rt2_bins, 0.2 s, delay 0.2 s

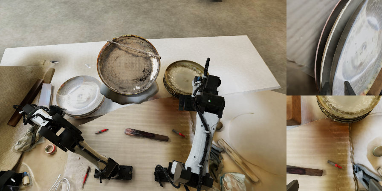R 274 -207 313, 48 0 -88, -2 -100 -2, 94. L 316 499 70, 65 -17 -74, 70 -24 67, 20. Camera -102 7 986, 52 1 -85, 5 -100 1

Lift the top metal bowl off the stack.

0 128 128 128 128 128 128 0 131 125 124 126 129 125 204
